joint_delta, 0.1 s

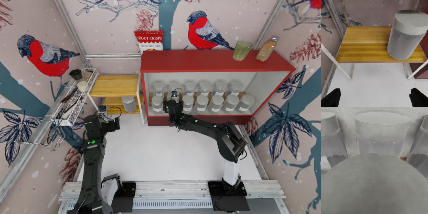R joints 43 112 81 11 42 14, 479 -20 227, 96 -3 -27, -3 -100 0, 80. L joints 16 52 45 -20 15 7, 320 354 257, 90 0 -44, 0 -100 1, 91. Camera -123 66 883, 65 0 -76, -1 -100 0

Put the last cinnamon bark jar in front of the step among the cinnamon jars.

R498519504509509499494 L500500500500500500501
